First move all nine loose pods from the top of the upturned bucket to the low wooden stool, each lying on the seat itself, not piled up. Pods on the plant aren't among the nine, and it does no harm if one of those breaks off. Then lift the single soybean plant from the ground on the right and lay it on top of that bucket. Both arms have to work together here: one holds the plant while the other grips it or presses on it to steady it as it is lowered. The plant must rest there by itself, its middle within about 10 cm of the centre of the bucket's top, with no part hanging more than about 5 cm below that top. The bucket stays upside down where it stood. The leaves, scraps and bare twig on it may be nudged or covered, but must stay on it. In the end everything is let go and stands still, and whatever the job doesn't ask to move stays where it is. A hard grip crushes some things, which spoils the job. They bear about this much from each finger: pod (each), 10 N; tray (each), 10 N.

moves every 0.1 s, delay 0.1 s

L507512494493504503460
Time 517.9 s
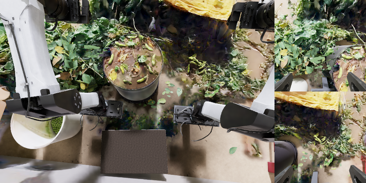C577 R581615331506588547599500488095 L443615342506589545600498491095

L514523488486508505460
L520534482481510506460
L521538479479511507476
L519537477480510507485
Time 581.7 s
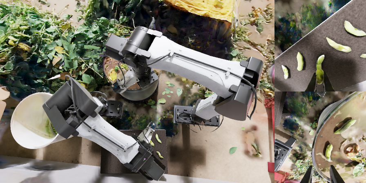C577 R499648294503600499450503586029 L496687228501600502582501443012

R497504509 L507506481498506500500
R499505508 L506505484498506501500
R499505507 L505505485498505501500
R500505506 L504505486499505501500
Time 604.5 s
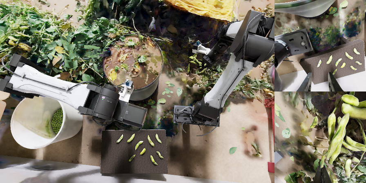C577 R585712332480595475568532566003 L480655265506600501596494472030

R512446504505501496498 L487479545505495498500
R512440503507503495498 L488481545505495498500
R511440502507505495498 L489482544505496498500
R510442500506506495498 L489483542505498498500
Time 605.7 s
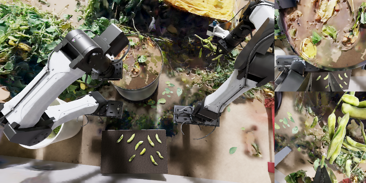C577 R590676336484598491578519560003 L471642300508599511600492500030

R501453500504508505498 L491477531507500498500
R499450498503508508498 L488471540508501498500
R500443499504509510498 L486465541511500497500
R499442499504510512498 L488465531513504497500
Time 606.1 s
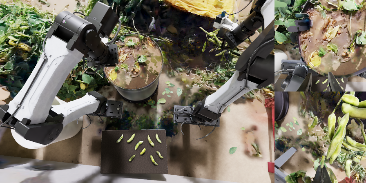C577 R591664338478598496581520555003 L467635313507598517599491507030

R496459495501507510498 L494477513510507498500
R493476492499504508498 L498486505507506498500
R493490492498502506498 L499492501504504499500
R495494494498502504498 L499493501503502498500
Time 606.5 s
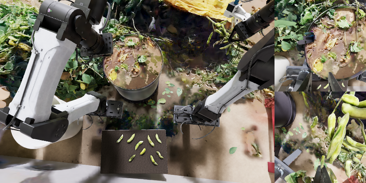C577 R591654338472596499582525552003 L466631316509597522600490502030

R498495497500502503498 L499493501503501498500
R499495498 L500493501503501498500
R500495499 L500494500503501498500
R501496500 L500495500503501499500
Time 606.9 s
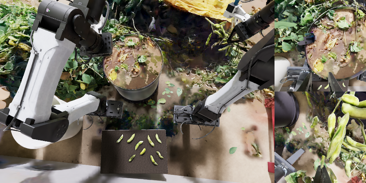C577 R590654337470595498582527551003 L466630316510597523599490500030

R501497501 L500497500
R501497501
hold
hold
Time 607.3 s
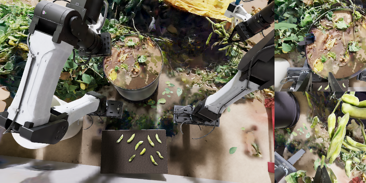C577 R590653337469595499582527550003 L466629316510596525599489500030

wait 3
R489491495500501496498 L502504504497497500500
R478483490500502492498 L504508507494495501500
R469476485500504490498 L506511509491494502500
R464472482501504488498 L507512510491493502500
R477481485500504491498 L505508506494494501500
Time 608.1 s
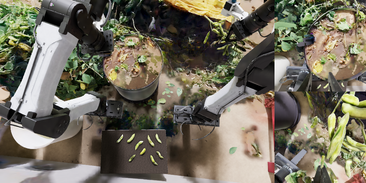C577 R582646335476597502585520549003 L467632319508598518600492505030

R478488483498506492498 L506507505494493501500
R476493483497507493498 L507507506494492501500
R467493480498506493498 L508509508493491501500
R463489480500507495498 L508511508492491501500
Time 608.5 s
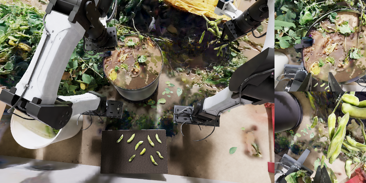C577 R573642330481598502587516546003 L469634322506599512599493511030

R464489479502508497498 L508509508494490501500
R465491480501509499498 L508507508495490501500
R464494481501510503498 L508505508496490500500
R463494483501510506498 L508504509496490500500
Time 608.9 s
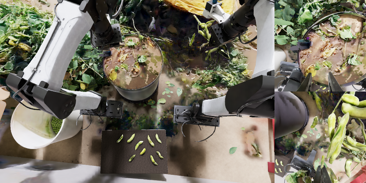C577 R560637324481598505590515541003 L471637325504600507598495520030

R461492484501510511498 L508504509496490500500
R459490486501509514498 L509504509496489500500
R457488487500509519498 L508504508496489500500
R455488488498509521498 L508503508497490499500
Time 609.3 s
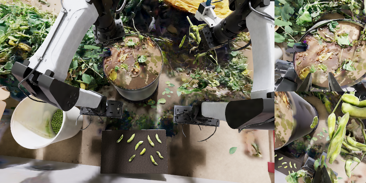C577 R549633318470595508590526534003 L473638328504600504596495529030

R454486491495509524498 L508502508497490499500
R452484493493508526498 L508501508497490498500
R452483495491506527498 L508501509497490498500
R450482496489504527498 L507501508497489498500
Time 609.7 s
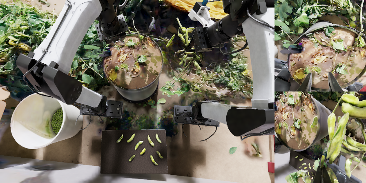C577 R536628315449586506584548524003 L476637332505600504593494536030

R449484496487501527498 L506501508496489497500
R448486496485499526498 L506500508496489496500
R447488496485498526498 L507500508496490494500
R447489495485498526498 L506499508496490494500
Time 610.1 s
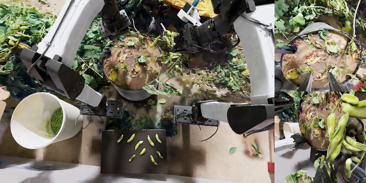C577 R522624312431572493570570514003 L478637335509600503589490544030

R449493495487498525498 L506499508496490493500
R454496497488498523498 L505499507496491493500
R459496500491498521498 L505500505495492494500
R471495503496499516498 L503501503496495496500
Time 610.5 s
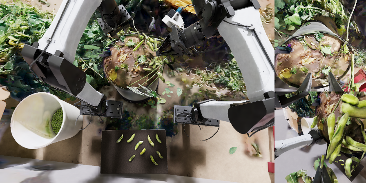C577 R509623308418555482555583502003 L479636338515599503585485551030

R475496504498499514498 L503502502496496496500
R478498503499499512498 L502502501496496497500
R478499501499498512498 L502502501496496497500
R480498500500498511498 L502502502497496497500
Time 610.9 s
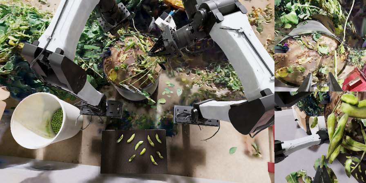C577 R503624308414546479548588496003 L480635339519598502583483553030

R482496500501498510498 L501502501497496497500
R484495500502498510498 L501502501497496498500
R485494499503498510498 L501502501497496498500
R485495498503498510498 L501502502497497498500
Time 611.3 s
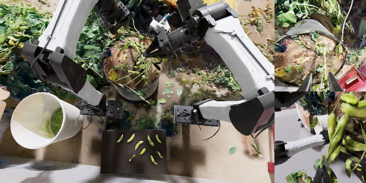C577 R499624308411540478543590493003 L481635340522598502582481555030

R487495498503498509498 L501502502497497498500
R490494499504498507498 L500503501497497499500
R493494501505498506498 L500503500497498499500
R494495500505498505498 L500503500497498500500
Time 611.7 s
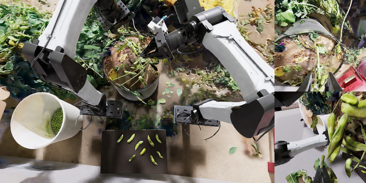C577 R497624308410537477540591491003 L481635340523597502581480555030

R495495499505498505498 L500503500497498500500
R495496499505498505498 L500503499
R496496499505498504498 L499502498
R497497500504498503498 L499501498
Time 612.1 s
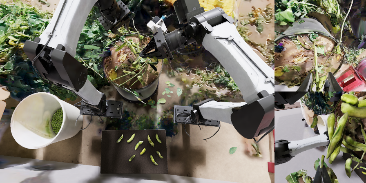C577 R496623308409535477537593493003 L481635341523597501580480557030

R498498501503499502498 L499501498
L499501498
L499501498
hold
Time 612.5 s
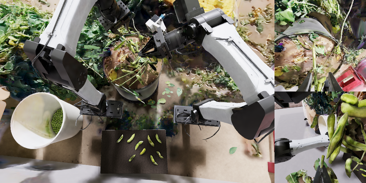C577 R496623308408533477535594496003 L481635341523597501580480557030

hold
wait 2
L499511498498501501500
L498522497497501502500
L499529496497501502500
